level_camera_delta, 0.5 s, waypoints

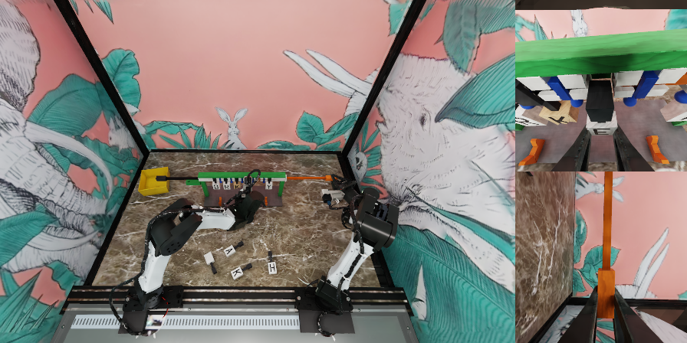R 346 738 565, -47 1 88, 0 -100 1, 18. L -37 804 537, -2 39 92, 100 4 0, 29. Camera 897, 1 78 63, 100 -1 0

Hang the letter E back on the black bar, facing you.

R500500500500500500497 L502491512502498498471
